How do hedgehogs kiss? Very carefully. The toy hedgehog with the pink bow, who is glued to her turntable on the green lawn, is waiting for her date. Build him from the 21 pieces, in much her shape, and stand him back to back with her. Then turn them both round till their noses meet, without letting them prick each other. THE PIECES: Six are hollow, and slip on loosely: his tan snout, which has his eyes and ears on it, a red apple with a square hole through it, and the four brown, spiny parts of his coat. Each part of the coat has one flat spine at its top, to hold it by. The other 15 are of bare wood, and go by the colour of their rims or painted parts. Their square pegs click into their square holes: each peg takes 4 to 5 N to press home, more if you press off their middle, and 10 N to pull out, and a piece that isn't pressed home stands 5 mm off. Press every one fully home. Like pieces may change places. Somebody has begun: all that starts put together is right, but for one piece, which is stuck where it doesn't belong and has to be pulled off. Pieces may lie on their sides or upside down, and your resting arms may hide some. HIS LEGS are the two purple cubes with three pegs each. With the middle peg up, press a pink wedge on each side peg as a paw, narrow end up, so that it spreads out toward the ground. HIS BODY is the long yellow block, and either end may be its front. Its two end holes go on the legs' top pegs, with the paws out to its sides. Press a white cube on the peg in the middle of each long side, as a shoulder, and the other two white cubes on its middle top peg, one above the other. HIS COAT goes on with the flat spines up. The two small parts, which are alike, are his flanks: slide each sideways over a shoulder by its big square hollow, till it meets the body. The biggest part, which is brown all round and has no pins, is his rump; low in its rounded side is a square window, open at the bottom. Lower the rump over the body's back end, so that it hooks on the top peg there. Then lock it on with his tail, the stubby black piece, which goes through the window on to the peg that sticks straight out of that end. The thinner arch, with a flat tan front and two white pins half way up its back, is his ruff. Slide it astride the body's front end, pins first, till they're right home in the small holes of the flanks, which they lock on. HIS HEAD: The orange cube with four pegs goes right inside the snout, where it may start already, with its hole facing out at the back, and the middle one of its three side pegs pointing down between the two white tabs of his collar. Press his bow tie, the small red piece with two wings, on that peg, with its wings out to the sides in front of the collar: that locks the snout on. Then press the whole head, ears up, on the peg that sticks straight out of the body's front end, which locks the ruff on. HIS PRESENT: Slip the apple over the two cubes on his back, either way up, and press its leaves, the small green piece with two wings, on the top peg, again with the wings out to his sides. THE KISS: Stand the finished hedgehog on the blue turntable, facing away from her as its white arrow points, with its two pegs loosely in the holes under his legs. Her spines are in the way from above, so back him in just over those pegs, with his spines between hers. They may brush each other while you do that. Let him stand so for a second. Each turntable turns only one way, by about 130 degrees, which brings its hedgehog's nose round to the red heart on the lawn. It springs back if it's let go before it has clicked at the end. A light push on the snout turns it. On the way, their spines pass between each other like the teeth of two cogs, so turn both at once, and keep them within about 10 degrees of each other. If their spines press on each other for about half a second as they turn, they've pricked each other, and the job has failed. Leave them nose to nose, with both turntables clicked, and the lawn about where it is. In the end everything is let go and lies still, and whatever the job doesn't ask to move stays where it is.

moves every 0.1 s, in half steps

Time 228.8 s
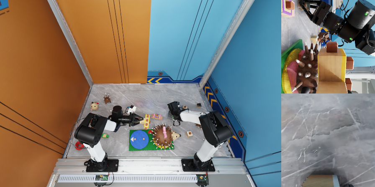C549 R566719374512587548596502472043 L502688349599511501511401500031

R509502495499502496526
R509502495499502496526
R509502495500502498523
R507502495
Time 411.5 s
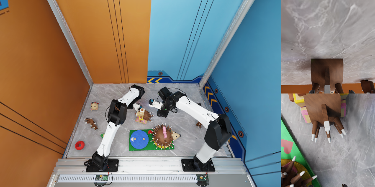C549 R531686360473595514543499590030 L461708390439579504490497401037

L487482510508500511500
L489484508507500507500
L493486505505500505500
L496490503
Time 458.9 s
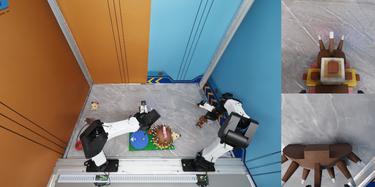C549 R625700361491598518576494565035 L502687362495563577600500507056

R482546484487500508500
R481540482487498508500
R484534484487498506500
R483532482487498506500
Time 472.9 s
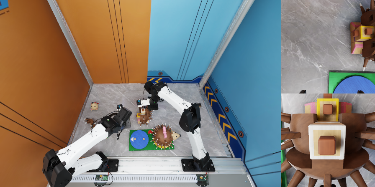C549 R515691371481598498493501600007 L471683342509585552599486507056

R500510502
R500506502
hold
R500492502
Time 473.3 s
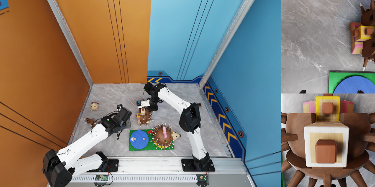C549 R515693371482598497493501600007 L471683342509585552599486507056

R500488500
R500488502
R500488500
R500486500
R500486500
R500486500
R502486500
R500486500
R502486500
R500486500
R500486500
R500498500
R500506500
R500510500500500500495
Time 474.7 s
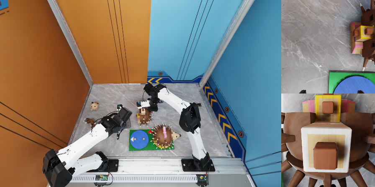C549 R515695371482598497493502600007 L471683342509585552599486507056

R498504500
R498504500
R498506500
R500510500
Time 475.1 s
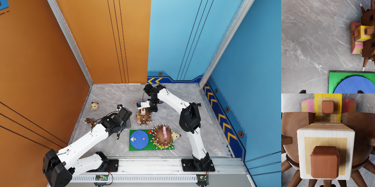C549 R515697371482598497493502600007 L471683342509585552599486507056

R500510500
R500508500
hold
hold
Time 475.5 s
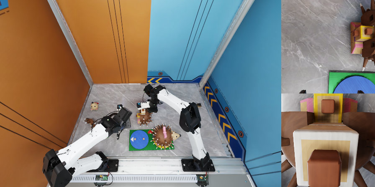C549 R515698371482598497493502600007 L471683342509585552599486507056

hold
hold
R500500500500500500525
R500500500500500500525
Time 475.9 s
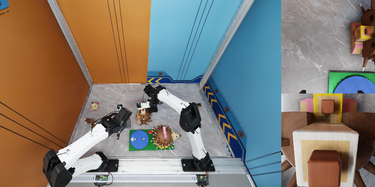C549 R515698371481598497493501600021 L471683342509585552599486507056

R500500500500500500519
hold
hold
hold
R510470503 L523492517494502503500
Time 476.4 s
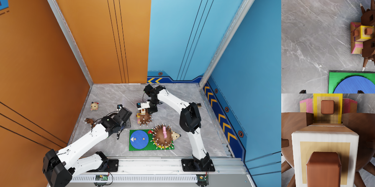C549 R515699371481598497493502600031 L471683342509585552599486507056

R523442505 L545486532486502504500
R527428506 L556480541484502504500
R542424509500500498500 L567474547482502502500
R562432508497500492500 L566472542480502503500
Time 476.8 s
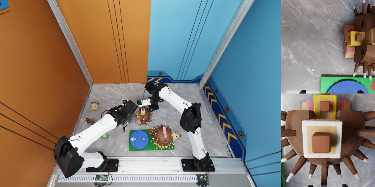C549 R517690372481598498494501600031 L479681350506589545599490507056

R570440507497498490500 L566474540478502505500
R582462511498498488500 L563482536476502505505
R594488511498498486500 L558486528475502507505
R605500516498498486500 L558486528475502507500
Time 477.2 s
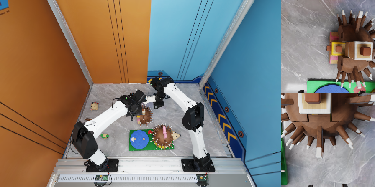C549 R527686375483599496495503600031 L489676359505593537599492507060

R582498511500496488500 L540494513481502507500
R579498516505496489500 L537498507479502507500
R581502517505494489500 L537498505477502509500
R588506520504494487500 L549492520479500507500
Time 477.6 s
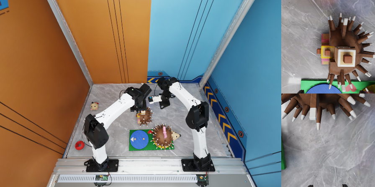C549 R538688376487599495496505600031 L496673364504595530600494507060

R597506531508496487506 L545514518477500509500
R602508535508498487506 L532532510475500509500
R597508531508496487500 L525542507475502509500
R597504531508496487500 L517546504481500507500
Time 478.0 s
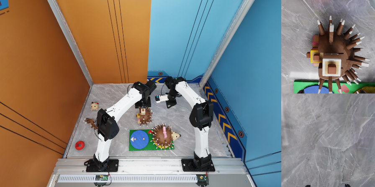C549 R552691381491599496499504600036 L502676369501598522600497507060

R597506529508494487500 L512544500487502506500
R601504529506494487500 L506542499492500503500
R575500520507494489500 L504536499494500503500
R575500520506494487506 L502528498494500503500
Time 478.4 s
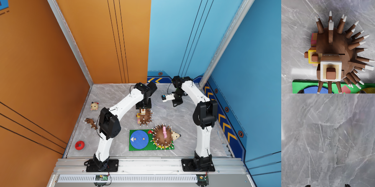C549 R565693385494600498500502600037 L502680368500598519600499506060

R579504520504494487506 L502512498
R592506524502494486500 L499508496
R577506518502496488500 L499508496
R581510519500496486500 L502506498
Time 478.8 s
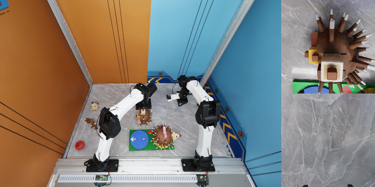C549 R576693388497600499500501600041 L502681368499598518600500506060

R584516523500494486500
R595520528498494484500
R578520524498496486500
R582524523498496486505
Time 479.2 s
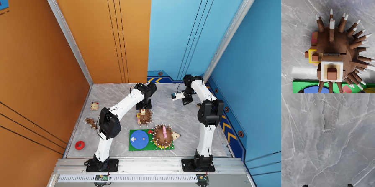C549 R587694391501600501501499600042 L502681368499598518600500506060

R584524521496494486505
R593526528496494486500
R578524522496496486500
R581524517496496486500
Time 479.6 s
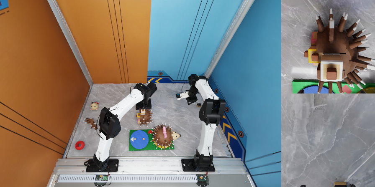C549 R597696394504600501501499600046 L502681368499598517600499506060

R583522517496496486500
R596524525496496484500
R579524520494496487500
R580528509492496487500
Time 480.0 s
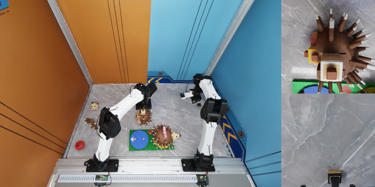C549 R608698398508600503502497600046 L502681368500598517600499506060

R575530504488496487500
R582530507488496487500
R586532507488496485500
R570530493486496488500
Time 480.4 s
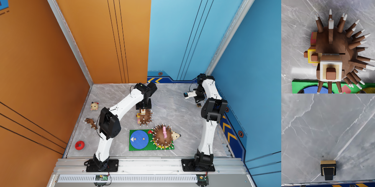C549 R617701401511599503502497600046 L502681368500598518600499506060

R563526487486496490500
R555522491486496490500
R554522497488496489500
R552524493487496492500
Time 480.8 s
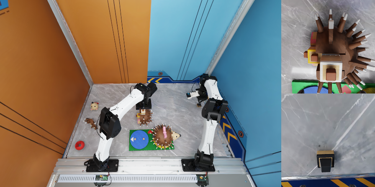C549 R624702403514599503501497600046 L502682368499598517600499506060

R547526488485498492500
R543522486485498492500
R532520484487498494500
R522514483489496495500
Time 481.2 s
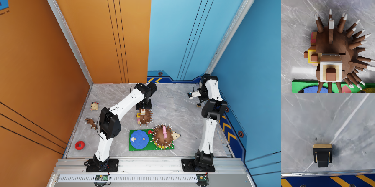C549 R627703404515599502502497600046 L502682368499598517600499506060

R514510484492498497500
R509506489494498497500
R509500491495498497500
R509498493495498497500
R511498492495498497500
R511498492495498497500
R511498492495498497500
R511498492495498497500
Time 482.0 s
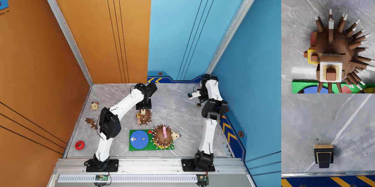C549 R627703403515599502501498600046 L502682368499598517600499506060

R511500490495498497500
R509502491495498497500
R509506491494498497500
R507506491495500497500
